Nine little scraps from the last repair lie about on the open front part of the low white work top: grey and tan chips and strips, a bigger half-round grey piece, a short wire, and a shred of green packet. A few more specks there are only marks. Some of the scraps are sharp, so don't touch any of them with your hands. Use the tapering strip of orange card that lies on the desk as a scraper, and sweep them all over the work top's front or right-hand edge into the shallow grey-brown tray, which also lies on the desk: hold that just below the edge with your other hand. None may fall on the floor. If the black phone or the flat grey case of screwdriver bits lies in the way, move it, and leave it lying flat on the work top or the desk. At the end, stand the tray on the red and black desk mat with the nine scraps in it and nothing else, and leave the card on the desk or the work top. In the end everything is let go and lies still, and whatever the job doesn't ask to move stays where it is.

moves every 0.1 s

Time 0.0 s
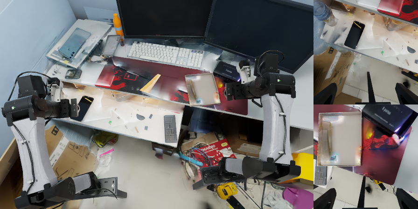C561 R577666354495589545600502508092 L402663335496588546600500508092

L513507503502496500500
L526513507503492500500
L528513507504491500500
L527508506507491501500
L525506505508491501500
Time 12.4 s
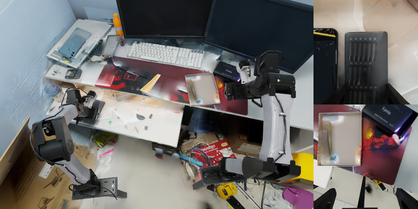C561 R577666354495589545600502508092 L401734368510590542596503471058

L507507501502504495490
L507507499502504495490
L506506498502504495490
L506506498501504495490
L506506498501504495490
L506506498501504495490
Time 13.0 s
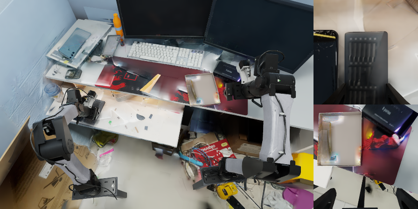C561 R577666354495589545600502508092 L401735369510590543596503471058

L507506498501504495490
L506506498501503496490
L506506498501503497490
L506506498500503497490
L506505498500503497490
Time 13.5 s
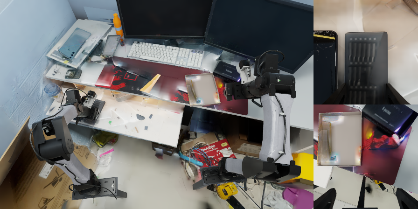C561 R577666354495589545600502508092 L401735369512589543595502470058

L506505498500503497490
R499508513499501500485 L504504498500501499516
R497516525497502499485 L502502499500500500516
R497519532497502499492 L501500500500500500512
R495524536495502499485 L500495503
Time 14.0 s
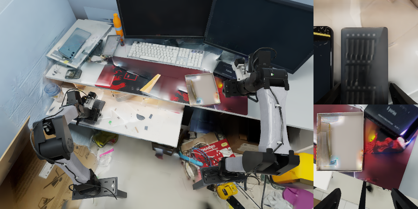C561 R575671360494591541600503509074 L402737368513590542595501470073

R496524535495503498485 L500494503
R496520530496502498493 L500494503
R496519532496502497485 L500480498499500501500
R496518534497502497485 L500466494497501502500
R496513531498502497492 L500461492497501502500
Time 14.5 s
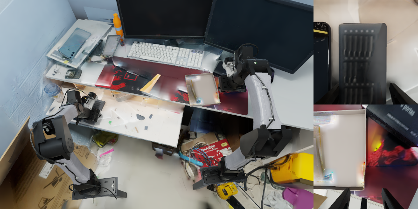C561 R572683371494595531600503508048 L402736366513591538595499470073

R496514532498502497485 L504448497501504506500
R496512532498501497485 L508439499506507508500
R496512533498501497493 L510436501507509510500
R497508524 L515436500508512511494
R499502513 L517438497508513512494
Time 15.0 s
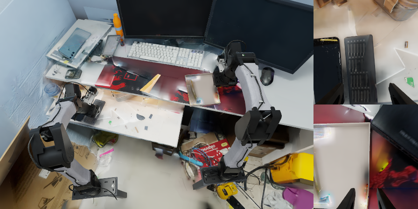C561 R569690381495597525600503508034 L405721366509591540592508461070

R501495505502501498500 L518443494508513512500
R502492504503501498500 L518441494508513512495
R502492504503501498500 L517439496509513513495
R501493504502501498500 L516440497510512513500
R500495502 L518439497511513513500
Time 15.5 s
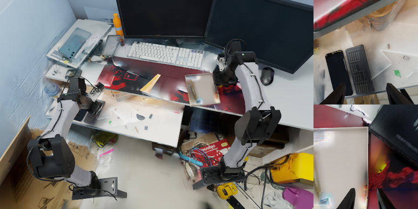C561 R569689382496596527600502508034 L414706366505589545581522446063

L518439497511513513500
R500502499 L517441499511512512500
R500502498 L520442502512512513494
R500502498 L524445503513512513494
R500502498 L523449503512511512500
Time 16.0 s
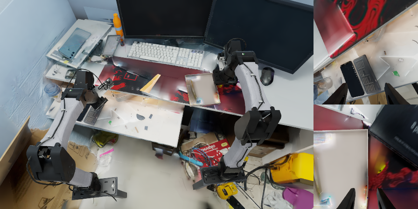C561 R569688382497596528600501507034 L423694368502586551568536436058

R500502498 L526452507513511512500
R500502499 L527454511513511512500
R500502499 L528459513513511511500
R500502499 L530468516511511511500
R500502498 L531478519509511512500
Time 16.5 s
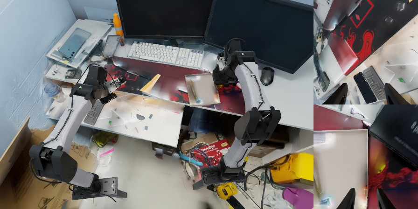C561 R569688382497596528600501507034 L437684373500581559548552429058

R500502499 L534481522509511512500
R500502499 L537479524511512512500
R500502498 L537476525512512511500
L538474527514512511500
L538473529514511510500
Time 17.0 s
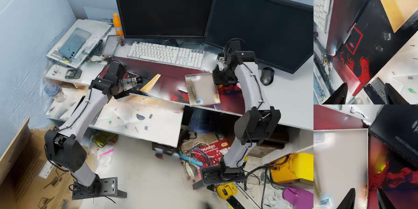C561 R569689382497596527600501507034 L453686380500579562526560424058

L539474529514511509500
L539473529514511509500
L527474521512508506500
L527475521512507505500
L529477523511507505500
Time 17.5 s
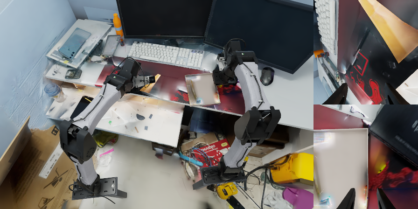C561 R569689382497596527600501507034 L465686388500575566508566425058

L535478527512508505500
L530480521510507504500
L524484517509505502500
L519483516509503501500
L518482517509502500500
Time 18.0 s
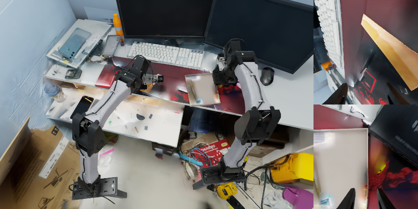C561 R569689382497596527600501507034 L475688395502573568497568427058

L518483515509502500500
L517482513508501499500
L515480511508501499500
L513479511508500498500
L511480510507500498500
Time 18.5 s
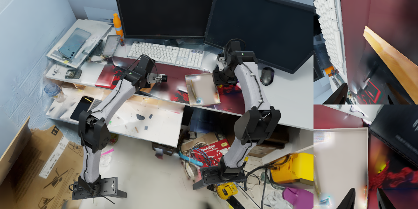C561 R569689382497596527600501507034 L479690398503572569494569428058

L511481509507500498500
L512482509507501499500
L510482507507500499500
L508480506507500498500
L506479505507499498500
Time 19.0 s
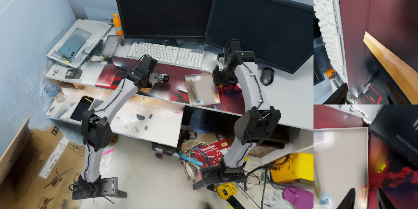C561 R569689382497596527600501507034 L481691399503572570493570429058

L505478505507499498500
L505478505507499498500
L505478505507499497500
L505480505506500497500
L503485503504500498500
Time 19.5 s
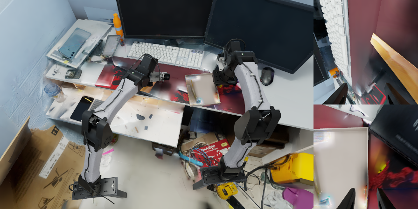C561 R569689382497596527600501507034 L482688400503569572494573431058

L501490502
L500494500
L500498499
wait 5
R502514499 L503505505
R503529497500499500500 L507511511
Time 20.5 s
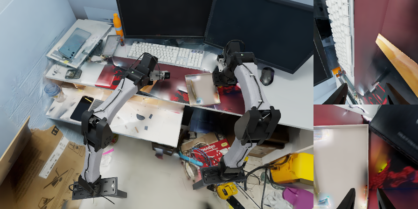C561 R569690381497597526600501507034 L483686401504567574495574433058

R503525500 L507511512
R503512510506499500500 L509521515
R503500519510499500500 L509529517
R503501515509499500500 L508529516499500501500
R503503510506499500500 L505527512500500500500
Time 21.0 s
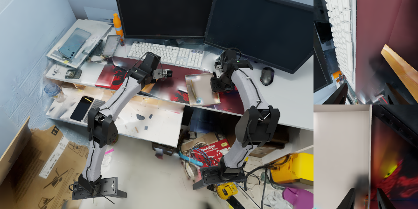C561 R569700379497597523600501508034 L486689406505566575495575434058

R503501508505500500500 L501527506499500500500
R503499508505500500500 L499531502498499501500
R503499508504500500500 L496532487492495502500
R503499508504500500500 L494527475489490502500
R503499508503500500466 L496523467487488501500
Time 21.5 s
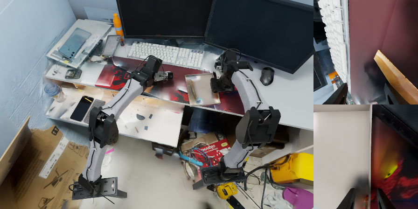C561 R569700379497597524600501508023 L487694406502566575498575434058

R503499508503500500466 L497524460484488502500
R503499507503500500487 L498524455482489502500
R503500505 L497524451480490503500
R502500505 L496525451480490503500
R502500505 L494526452480489504500
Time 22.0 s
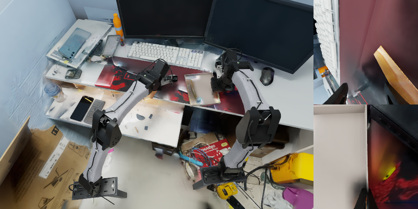C561 R570700380497597526600501508002 L491695396496573568508568428057

R501500504 L496524457482491504500
R501500504 L500521462484492504500
R501500504 L498520474488494503500
R500500503 L494521483490495504500
R499480498 L489511495496498505500
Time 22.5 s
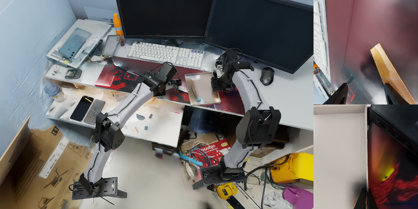C561 R570700381497596527600501508002 L494694387494578562512562423057

R498460494 L488498504502500506500
R498461494 L491485512508499503500
R497471491 L494473520514498500500
R497492484493500500498 L496472519514497497500
R497498482492500500498 L493471503517494495500
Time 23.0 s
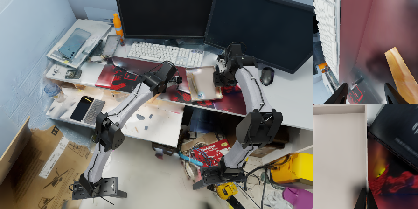C561 R570691383497595532600500509002 L495691391494573568511569428057

R497496485494500500498 L489471487520492494500
R497495488495500500498 L484474471523490492500
R497495489496500500498 L492470465527489488500
R497497492496501500498 L496472473524490487500
R498500493496501500498 L495475475525488486500
